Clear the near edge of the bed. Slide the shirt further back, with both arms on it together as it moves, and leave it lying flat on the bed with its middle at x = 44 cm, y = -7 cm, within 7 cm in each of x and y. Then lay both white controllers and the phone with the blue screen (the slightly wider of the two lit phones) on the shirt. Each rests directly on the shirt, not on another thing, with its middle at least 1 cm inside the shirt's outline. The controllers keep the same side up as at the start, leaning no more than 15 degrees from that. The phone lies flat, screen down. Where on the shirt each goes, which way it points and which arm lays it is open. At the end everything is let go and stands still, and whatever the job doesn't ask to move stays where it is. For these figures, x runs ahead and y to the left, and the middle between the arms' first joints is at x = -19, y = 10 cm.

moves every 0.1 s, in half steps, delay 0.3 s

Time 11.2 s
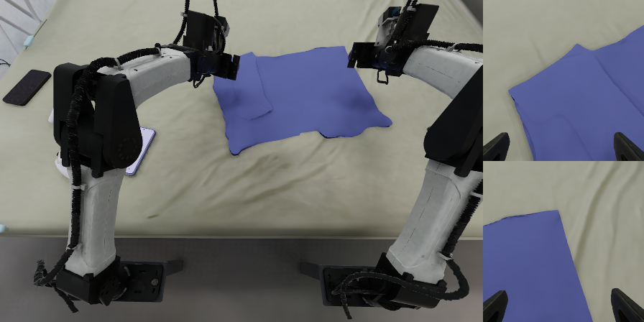C565 R604606396512560579599493490094 L481610392527561574595498467094

R616504376455490493500 L335436411490448497500
R605496364454490497500 L338454395488448498500
R598490355455488501500 L341458387488446498500
R586478347457488506500 L347460376490446499500
R576472342460486508500 L352462369492446499500
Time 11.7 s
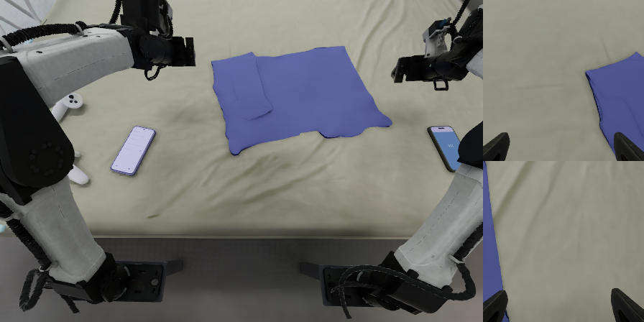C565 R636609378520575563598483490094 L447596382505564576600494498094

R559476335461486514500 L361470358492446499491
R543476333461484518500 L367476351492444499491
R522488356465486521500 L378486342492444501487
R504504379468486524500 L385492335492444501491
R482536414470488526500 L396502327490444501487
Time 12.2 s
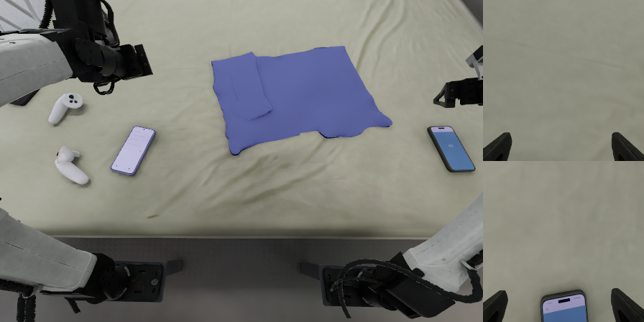C565 R659609350517588544599483496094 L419592360483571569595494530088

R468558443472488528500 L403508324490444501491
R463556464478490525500 L414518319490442502491
R466540473483494522500 L423526315490442502495
R469512477488496514500 L436538319490444502500
R472496482492498511500 L445548324491448505500
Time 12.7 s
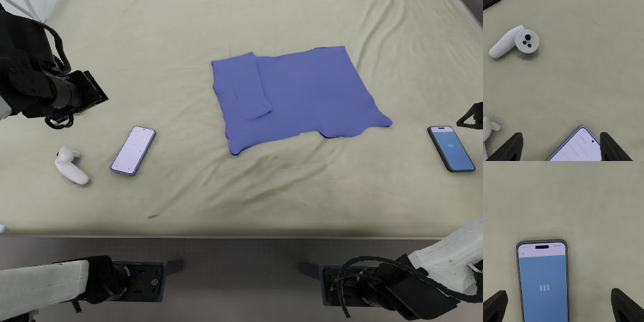C565 R666612334508594532600491502094 L399593331464575555580495559068

R476492482492498511500 L461556353491456505500
R476492482492498511500 L471560380493464505500
R476492482495498509500 L482550420495474505500
R476496482492498511500 L486540447499482506500
R476498482492500511500 L486514474505488509500
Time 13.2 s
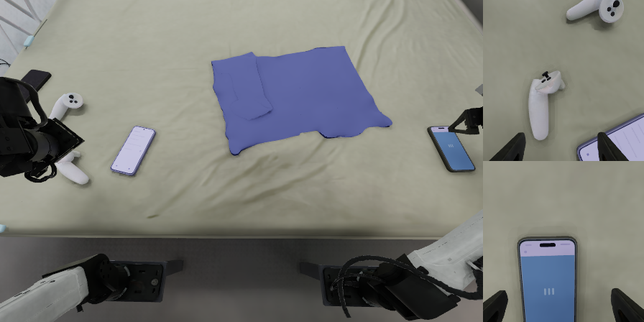C565 R665616333505595529600494503094 L389602302450578538559498581065

R480496485495500509500 L486500484507490509500
R487498490497500506500 L486492486507492509500
R493498493 L488494484507492509500
R496496497 L488496484505492509500
R498496498 L489496482505492509500
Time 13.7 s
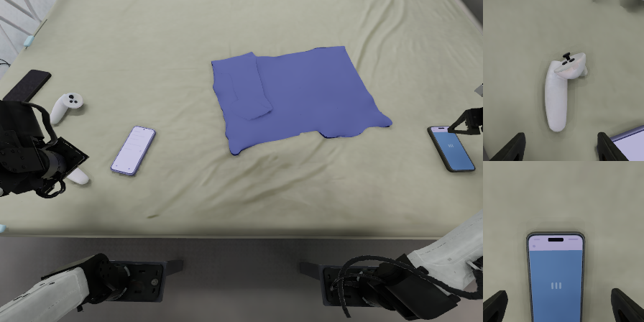C565 R663615331501596527600498504094 L388608295449580532554501584065

L490496484503494507500
L493494491503496505500
L496496497
hold
R500496500
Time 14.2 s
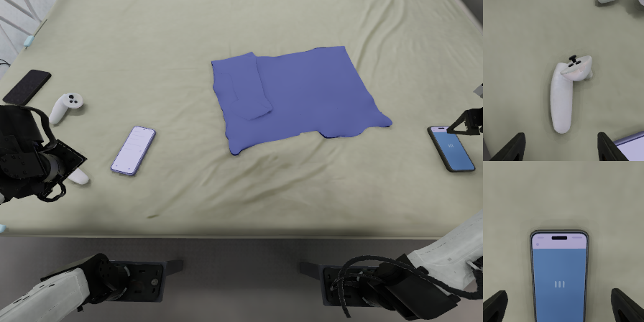C565 R662615331500596527600499504094 L387608294446578532552501585065

R502494500
R502492502
R504490503
R504490503
R504500503 L497514504
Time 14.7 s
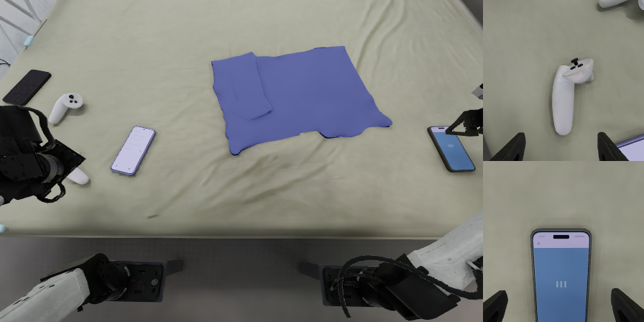C565 R662616330499597526600500504094 L386608293445577532551501586065

R504510501500500498500 L491524507
R504530501498500500500 L480550513
R506544501498502500500 L472570522498504500500
R509550505 L472580526498506498500
R511558506 L475572533500510500500
R515550510 L478554539506512501500
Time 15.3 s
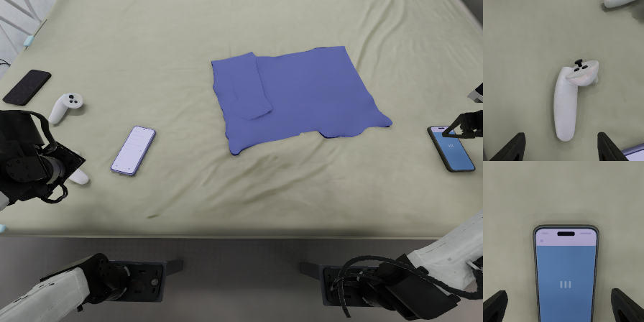C565 R660618329497597524600502504094 L385610293444577532549500587065

R518544513503502494500 L482546540506512501500
R518534513505502495500 L489534535506512499500
R517532511503502494500 L494526529504512499500
R511534508 L501518522502512498500
R509526507 L504514517500512498500
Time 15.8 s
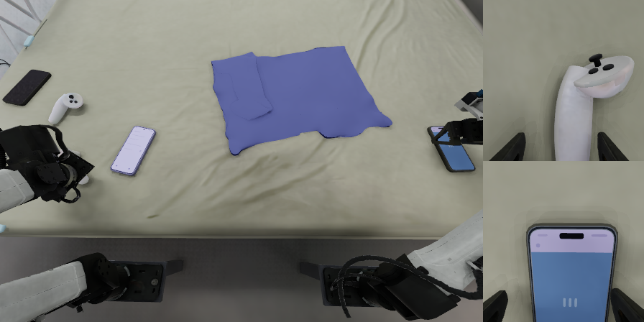C565 R660627329496597523600503504094 L379625295444577529548502588065

R511522506 L506514511499510496500
R510522503 L507514507497510495500
R510522503 L509516505495510495500
R509522505 L509516505495510495500
R508520503 L509514505497508495500
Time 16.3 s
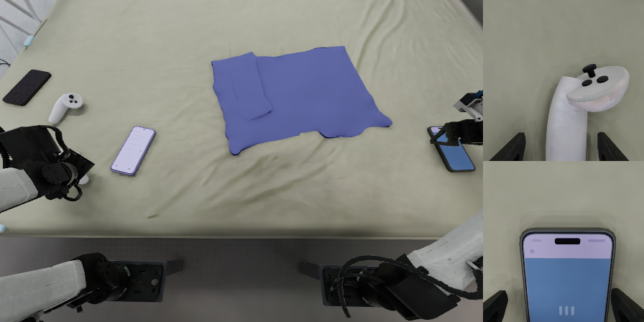C565 R660628329497597524600502504094 L377626297443576532549500587065

R506520501 L505508505498506498500
R502520498 L503504505
R501520496
R501518496
R501510496
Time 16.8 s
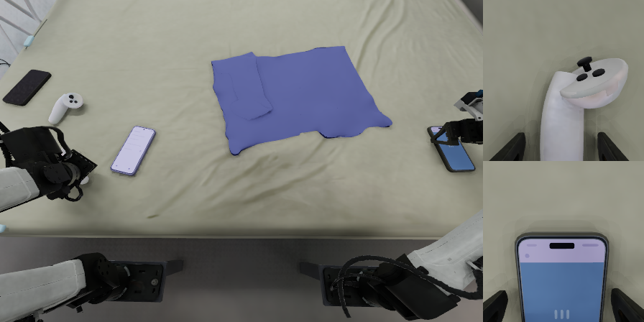C565 R661628330498597525600501504094 L378628298445577533552501585065

R501508496
R499508496
R501506496
R499508496
R499506496
R499506496
R498506498
R498506498
R498506498
R498506498
R498506498500500502460 L498498498500498500460
R498506498500500502460 L498500498500498500460
R494500497499500504464 L500500498500498500462
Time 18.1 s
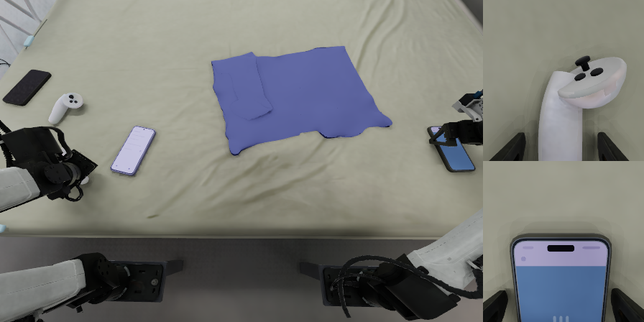C565 R661630330498597525600501504094 L378628298446577533552501585065

R497500495499500504464 L500498500500500500473
R492500497499498504464 L500500498500500500473
R494500497 L498500498500500500473
R494488499500498502490 L500486500
R494476499502498500490 L500474502
